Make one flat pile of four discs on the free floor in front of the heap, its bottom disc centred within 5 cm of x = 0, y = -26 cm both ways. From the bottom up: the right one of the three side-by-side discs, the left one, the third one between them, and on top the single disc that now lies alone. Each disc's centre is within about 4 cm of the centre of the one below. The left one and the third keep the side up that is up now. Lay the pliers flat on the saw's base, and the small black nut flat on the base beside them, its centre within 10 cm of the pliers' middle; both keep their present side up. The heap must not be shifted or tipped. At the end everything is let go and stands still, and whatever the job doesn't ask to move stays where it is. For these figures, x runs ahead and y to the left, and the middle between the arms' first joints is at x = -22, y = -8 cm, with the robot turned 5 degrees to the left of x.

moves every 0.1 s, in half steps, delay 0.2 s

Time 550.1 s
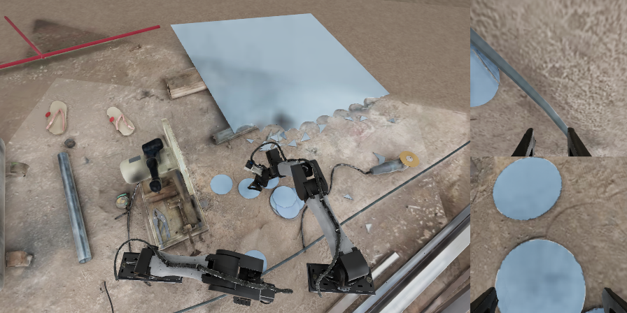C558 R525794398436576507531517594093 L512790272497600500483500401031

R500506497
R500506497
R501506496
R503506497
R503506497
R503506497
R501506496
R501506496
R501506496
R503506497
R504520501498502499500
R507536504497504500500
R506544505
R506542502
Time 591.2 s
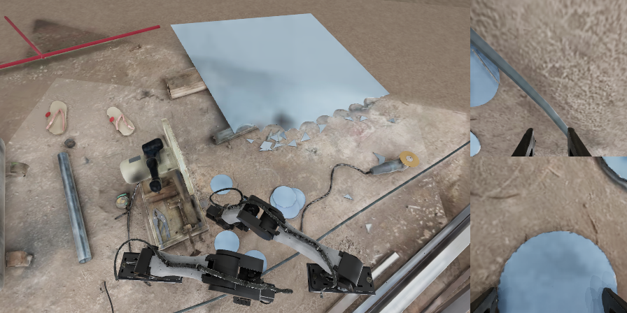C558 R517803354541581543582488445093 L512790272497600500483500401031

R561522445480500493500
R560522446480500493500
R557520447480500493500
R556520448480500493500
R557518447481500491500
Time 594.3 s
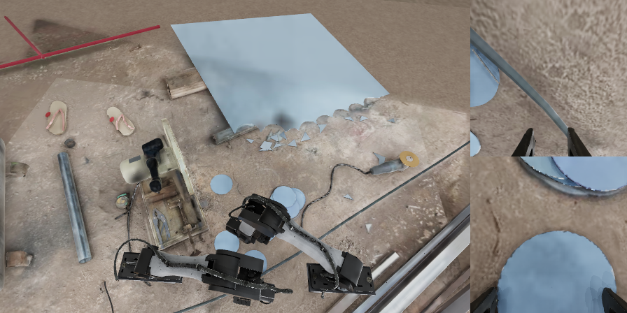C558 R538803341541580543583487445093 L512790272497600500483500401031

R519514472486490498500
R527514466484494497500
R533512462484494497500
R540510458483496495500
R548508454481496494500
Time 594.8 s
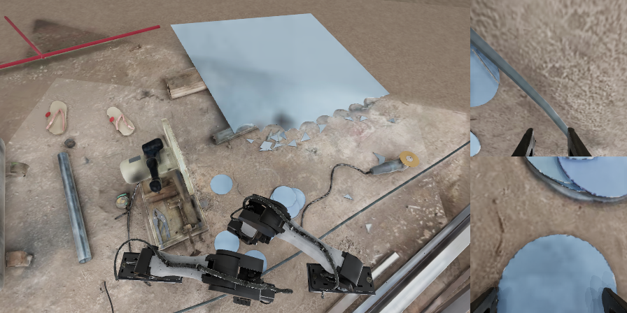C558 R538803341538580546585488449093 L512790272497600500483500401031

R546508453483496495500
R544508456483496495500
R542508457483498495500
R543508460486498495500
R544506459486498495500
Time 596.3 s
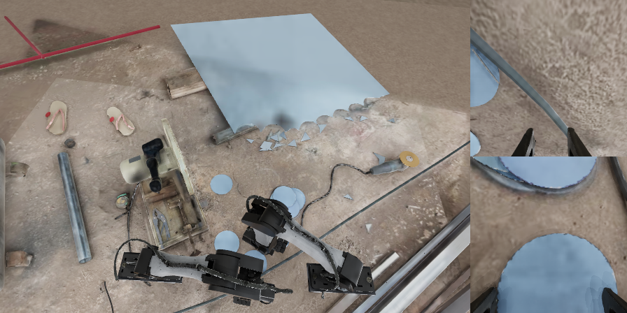C558 R553803331537581546587488452093 L512790272497600500483500401031

R540504469485500492500
R535504472485500492500
R530504475488500492500
R524504479488500492500
R524504479488500492500
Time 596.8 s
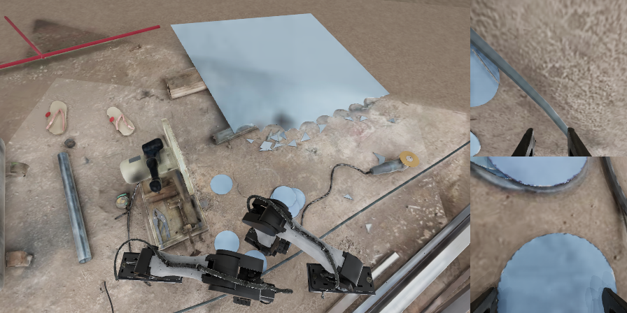C558 R555803330537581545587488452093 L512790272497600500483500401031

R524504479488500492500
R524504479488500492500
R524504479490500494500
R524504479490500494500
R523504480490500494500
R521504482490500494500
R521504482490500494500
R520504480490500494500
R507502492495500496500
R493502505500500500500
R489492506
R484482510
R482462508
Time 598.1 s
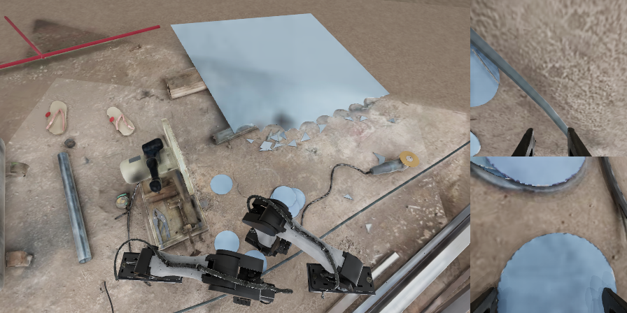C558 R556803330537581545587487452093 L512790272497600500483500401031

R481442510
R454448537506492505500
R422466565511484509500
R402486585515478510500
R414486577515482510500
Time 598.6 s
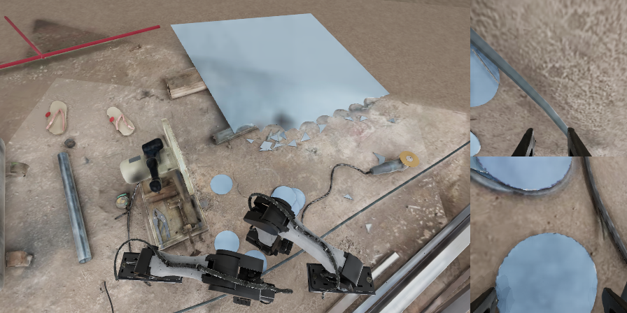C558 R557798328540582541587481454093 L512790272497600500483500401031

R420486573515480508500
R426486573514478505500
R419488581516476506500
R427490574518480507500
R431490573517480505500
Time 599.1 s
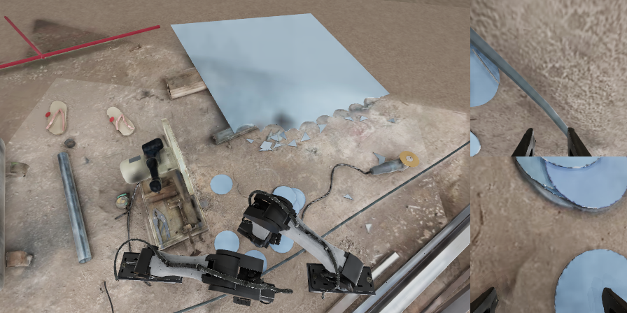C558 R544799339531583547592486464093 L512790272497600500483500401031

R430490574519478503500
R418488585520476504500
R427484574520482507500
R427482577522480506500
R424482577522478506500
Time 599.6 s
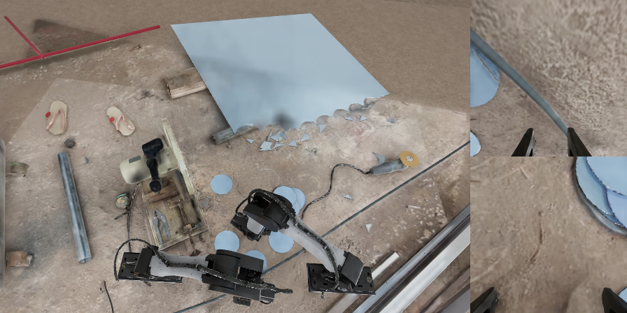C558 R533800349523582552596487477093 L512790272497600500483500401031

R414482589522476506500
R424478577522482508500
R422474580523480507500
R419476578523476507500
R408478587523472507500
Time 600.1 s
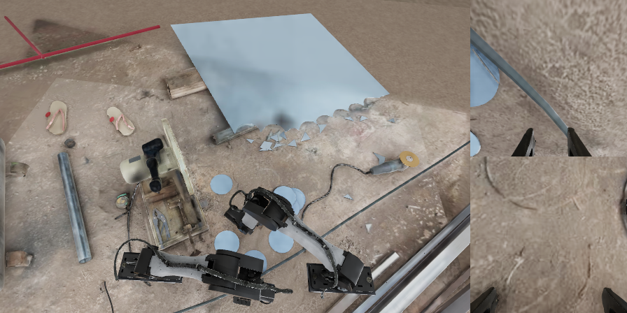C558 R523801359516580558599488489093 L512790272497600500483500401031

R421476575522478508500
R419472578523476510500
R415470579525474508500
R402470587526470510500
R416468575525476511500
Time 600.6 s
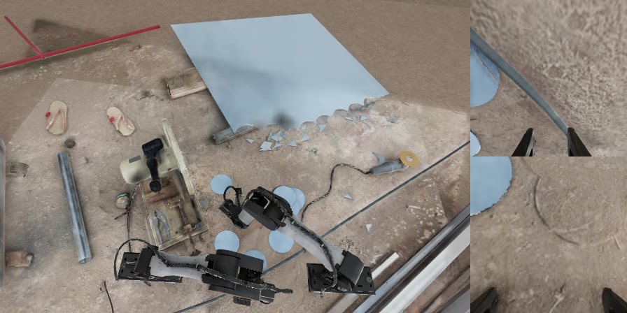C558 R513802369508577564599486504093 L512790272497600500483500401031

R417466574525474511500
R414464574526472510500
R405462582530470511500
R410460578530470511500
R418458569528472511500
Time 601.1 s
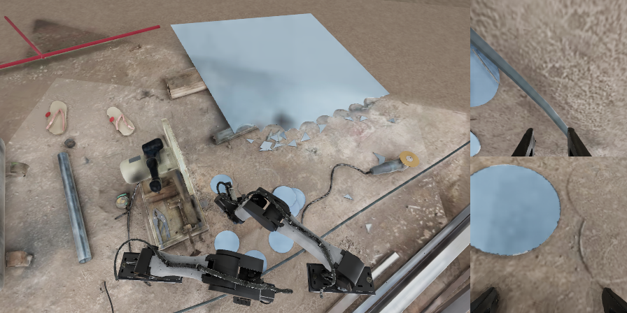C558 R501802379496572570597486520093 L512790272497600500483500401031

R429456560528474511500
R434456554525478511500
R444456546524484513500
R448454542522486514500
R453454539521488516500
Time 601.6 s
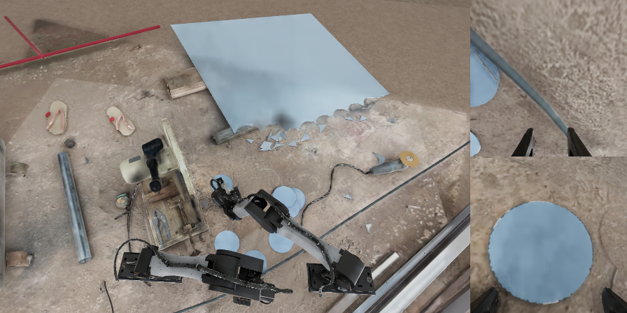C558 R491802388485566574592483534093 L512790272497600500483500401031

R453452539521490516500
R453452539522492517500
R453450539521492518500
R453450539521492518500
R456450536520492517500
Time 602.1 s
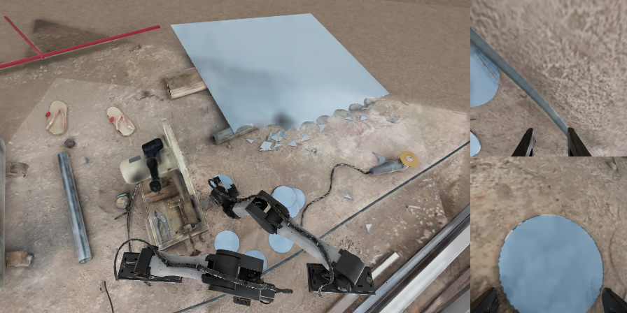C558 R488802390480563575590481540093 L512790272497600500483500401031

R461450532520496517500
R465450528517498517500
R468450528517498517500
R468450528517500517500
R468450528517500517500
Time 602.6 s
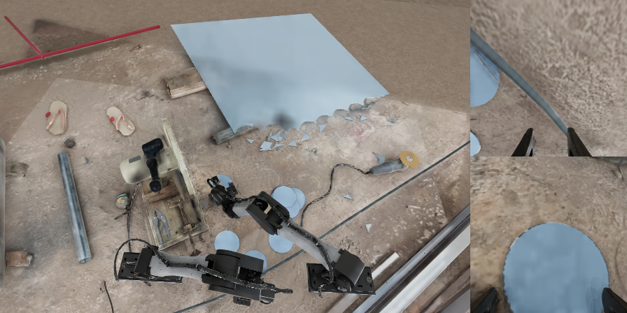C558 R486802392477562575588481543093 L512790272497600500483500401031

R470452525517500517500
R476460521514500515500
R483472514509500511500
R489480509506500508500
R493488505
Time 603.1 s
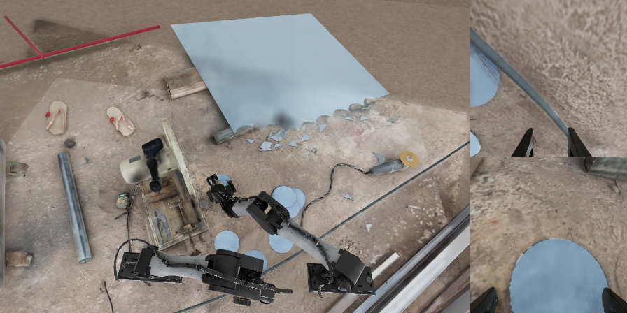C558 R483798394473557578589483542093 L512790272497600500483500401031

hold
hold
hold
hold
hold
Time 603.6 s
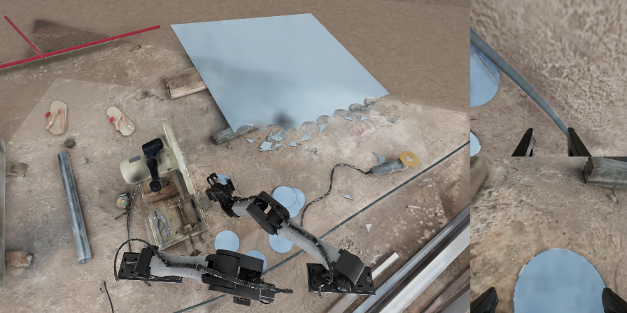C558 R482795395472554579589485542093 L512790272497600500483500401031

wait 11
R496500505498492499500
R491498508498484499500
R493514508500484500500
R495526509501490498500
R496534507503494500500
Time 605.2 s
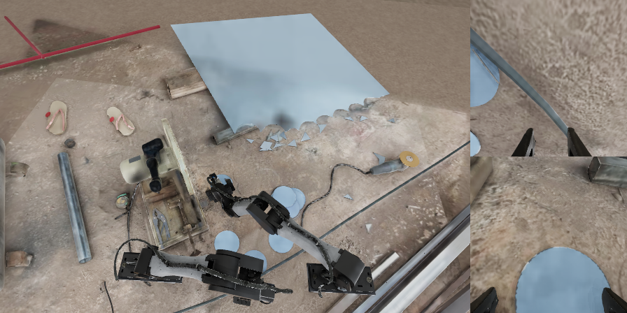C558 R481796395469555577588485546093 L512790272497600500483500401031

R500544497
R507546492
R508540494
R504530495
R501522498
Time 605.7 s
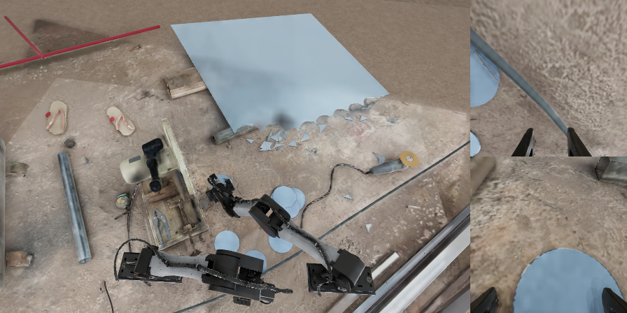C558 R481801396466554577586485548093 L512790272497600500483500401031

R509530492497498495500
R519544485494498492500
R537562476489498485500
R553582469484498478500
R562580475484500478500
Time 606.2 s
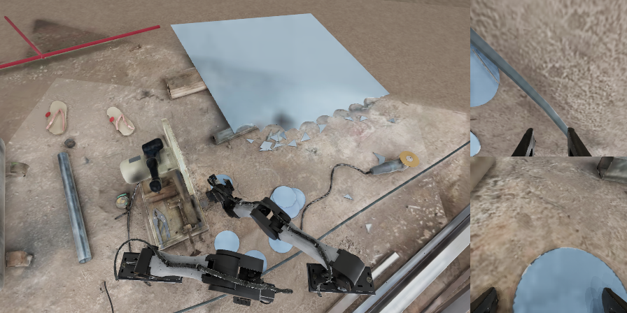C558 R480802397466553577586486548093 L512790272497600500483500401031

R569580478486500477500
R581578486485502474500
R589576493484504473500
R595576495482506471500
R596574496482506471500
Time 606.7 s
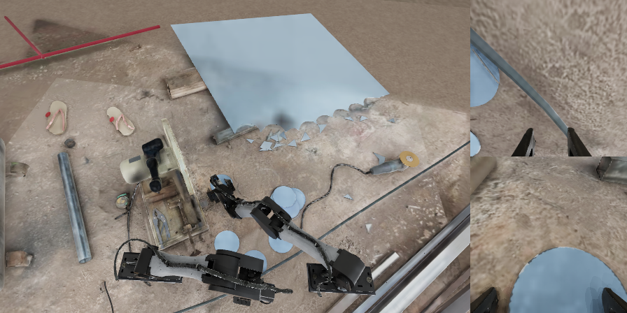C558 R481802397463551578586488549093 L512790272497600500483500401031

R595574495482504471500
R593574494484504473500
R595574495484506473500
R595574495484506473500
R596574494482506471500
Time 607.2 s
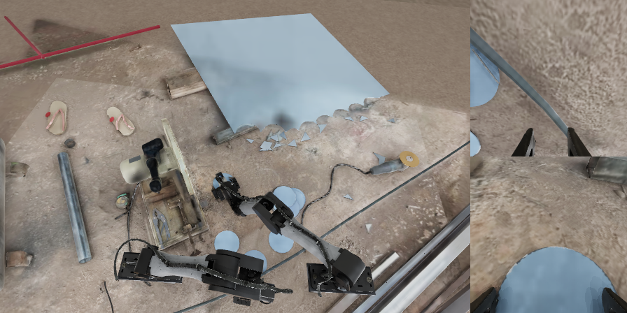C558 R487802401463551577586488549093 L512790272497600500483500401031

R596574494482506471500
R596574494482506471500
R594574492481506473500
R593574491481506473500
R593574491481506473500
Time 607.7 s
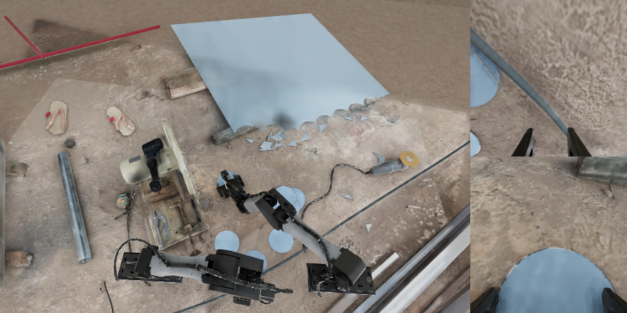C558 R493802404463551578586488549093 L512790272497600500483500401031

R584574486481506473500
R583574485481506473500
R578574483481508473500
R581574483480508472500
R580574482480508472500
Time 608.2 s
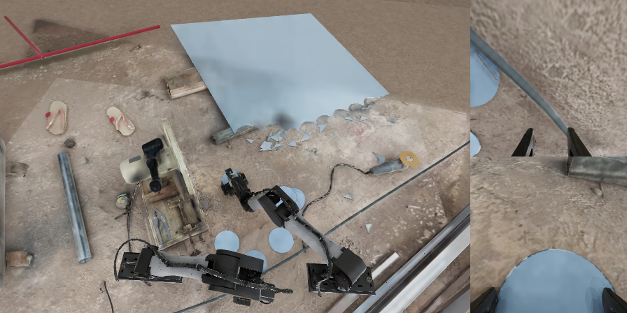C558 R498802406462551578586488549093 L512790272497600500483500401031

R581574483480508472500
R581574483480508472500
R581574483481508473500
R578574481481508473500
R572574478480508474500
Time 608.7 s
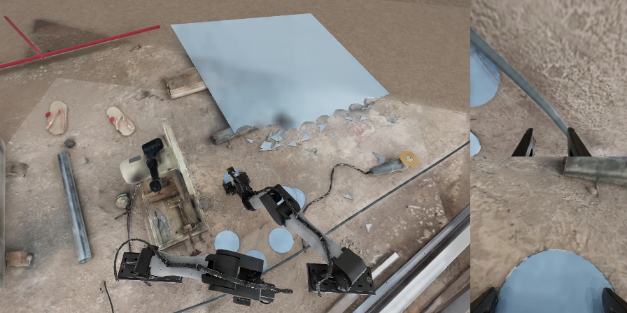C558 R500802408463551578586488550093 L512790272497600500483500401031

R569574476478508473500
R568574474478508473500
R565574474478508473500
R565574474480508474500
R563574473480508474500
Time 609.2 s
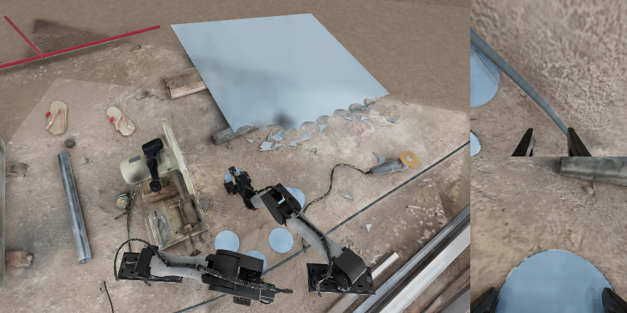C558 R502802409463551578586488550093 L512790272497600500483500401031

R563574473480508474500
R546564466481526476500
R528552458483542480500
R524550463485552481500
R525548469485552481500
R521548473488548484500
R521548476489548488500
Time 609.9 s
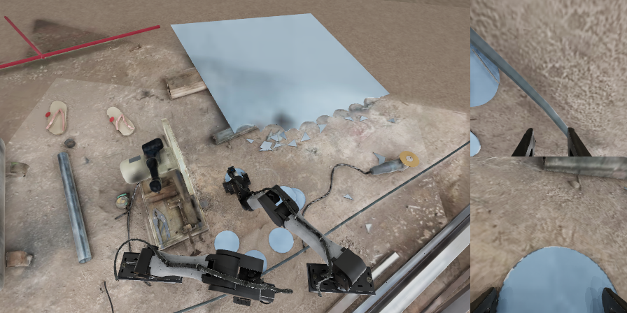C558 R502802408477552582593486535093 L512790272497600500483500401031

R538564469486534485500
R557578459480520483500
R569578457479510482500
R575576460480508480500
R581574462477506477500
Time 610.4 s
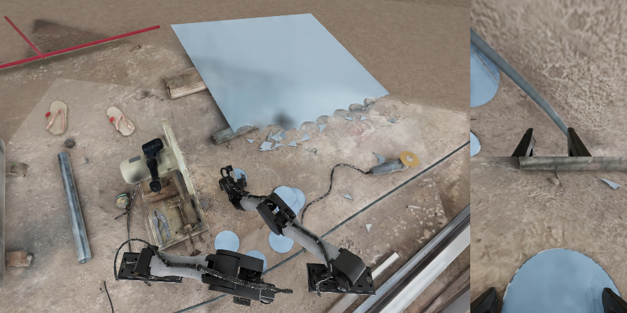C558 R502802409494551586598486516093 L512790272497600500483500401031

R584574465477504477500
R587572467477504477500
R587572467479502476500
R587572467479502476500
R587570467479502476500
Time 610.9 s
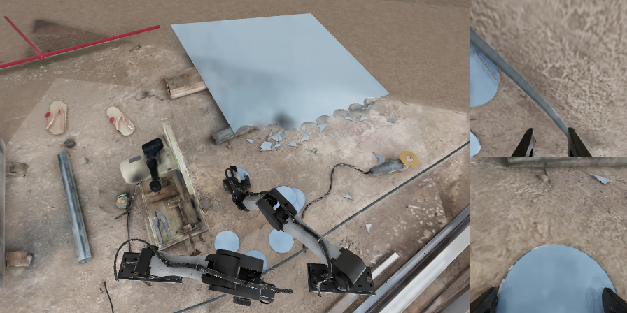C558 R507802409495552586598487514093 L512790272497600500483500401031

R587570467477502477500
R586570466477502477500
R573570465476500476500
R568570464476502476500
R567570463476502476500
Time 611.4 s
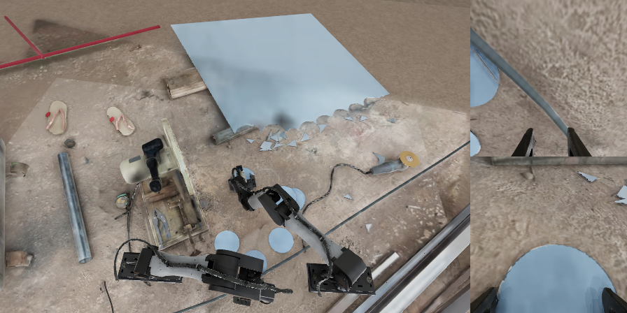C558 R514802410495551586598487513093 L512790272497600500483500401031

R571570461476502476500
R568570461476502476500
R568570461476502476500
R567570463476502476500
R570570463476502476500
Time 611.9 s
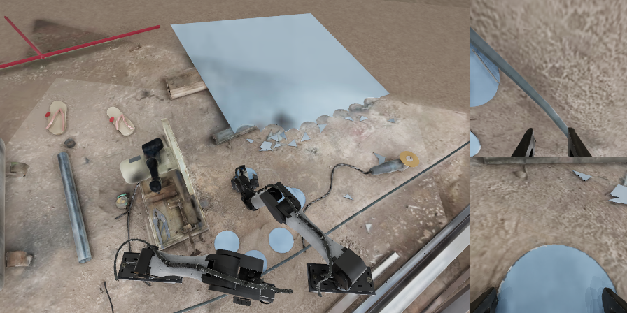C558 R517802410495551586598488513093 L512790272497600500483500401031

R565570462476502476500
R561570460476502476500
R554570460476502476500
R552570458474502475500
R551570460474502475500
